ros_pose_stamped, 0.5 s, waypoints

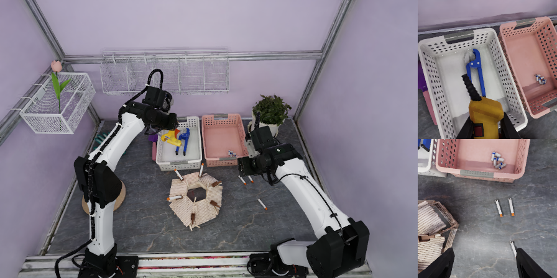R 288 -207 190, 40 18 -90, 18 -98 -12, 72. L 500 91 217, 51 -32 -80, -26 -94 21, 29. Camera -136 -53 874, 64 -1 -77, -2 -100 0
right_pose: {position: {x: 0.2881, y: -0.2067, z: 0.1900}, orientation: {x: -0.971, y: -0.078, z: -0.211, w: 0.077}}
right_gripper: {position: 0.0716}
left_pose: {position: {x: 0.4997, y: 0.0907, z: 0.2170}, orientation: {x: 0.943, y: -0.094, z: 0.286, w: 0.140}}
left_gripper: {position: 0.0290}

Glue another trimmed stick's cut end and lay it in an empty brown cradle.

right_pose: {position: {x: 0.3167, y: -0.2241, z: 0.0805}, orientation: {x: -0.925, y: -0.238, z: -0.284, w: 0.078}}
right_gripper: {position: 0.0714}
left_gripper: {position: 0.0000}
